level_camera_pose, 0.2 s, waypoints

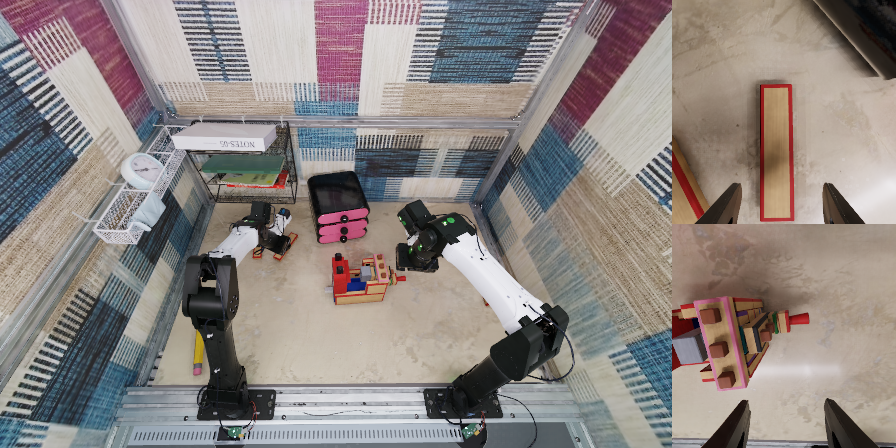R 210 705 413, -6 97 22, 100 7 -4, 53. L -190 847 588, 24 87 43, 89 -1 -46, 53. Camera 911, 1 78 63, 100 -1 0
R553676353494597522600507496053 L452712397524587543589499454053

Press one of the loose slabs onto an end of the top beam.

R553675356495596528600507495053 L452717397522588542590498456054
